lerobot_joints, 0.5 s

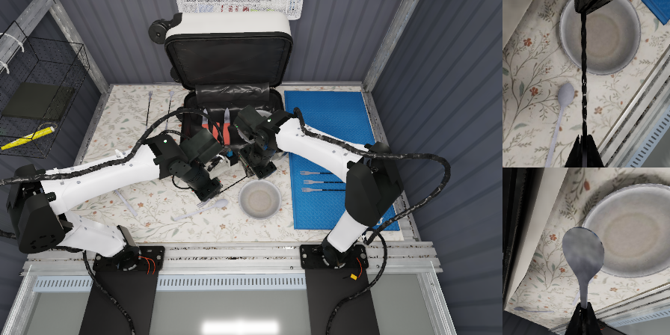R joints 44 93 75 -60 -11 98, 221 -53 124, 1 27 -96, -80 -57 -17, 4. L joints -54 81 63 -55 10 -2, 154 45 135, 4 -34 -94, -80 -57 17, 6. Camera -179 -47 827, 52 -1 -86, -1 -100 1
{"right_j1.pos": 43.8, "right_j2.pos": 93.4, "right_j3.pos": 74.6, "right_j4.pos": -60.2, "right_j5.pos": -10.6, "right_j6.pos": 98.1, "right_grip.pos": 5, "left_j1.pos": -53.7, "left_j2.pos": 80.5, "left_j3.pos": 62.9, "left_j4.pos": -54.8, "left_j5.pos": 10.0, "left_j6.pos": -2.2, "left_grip.pos": 6}

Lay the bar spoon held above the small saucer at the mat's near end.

{"right_j1.pos": 44.0, "right_j2.pos": 93.6, "right_j3.pos": 74.9, "right_j4.pos": -60.7, "right_j5.pos": -10.0, "right_j6.pos": 98.8, "right_grip.pos": 0, "left_j1.pos": -53.8, "left_j2.pos": 80.8, "left_j3.pos": 63.1, "left_j4.pos": -54.9, "left_j5.pos": 10.1, "left_j6.pos": -1.8, "left_grip.pos": 23}
